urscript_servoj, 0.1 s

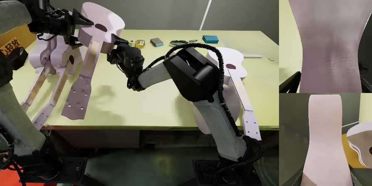R joints 45 137 88 66 11 110, 477 138 235, 79 54 28, 0 47 -88, 65. L joints 9 107 98 -42 57 -29, 470 230 279, 47 -78 -42, -2 -48 88, 93. Camera -90 -1 549, 64 1 -77, 2 -100 0
servoj([0.7899, 2.3867, 1.5273, 1.1566, 0.1867, 1.9124]) # right
rq_move(79) # right
servoj([0.1507, 1.8684, 1.7104, -0.7244, 0.9983, -0.5092]) # left
rq_move(2) # left

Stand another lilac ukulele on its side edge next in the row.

rq_move(190) # right
rq_move(111) # left
